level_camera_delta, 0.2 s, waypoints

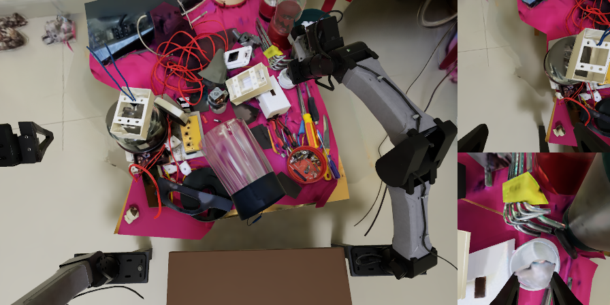R 212 641 463, -21 85 49, 92 0 39, 34. L -384 416 153, -4 87 50, 100 2 5, 92. Camera 730, 1 96 29, 100 -1 0

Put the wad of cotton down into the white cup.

R498498501500500500499 L500500500500500500500
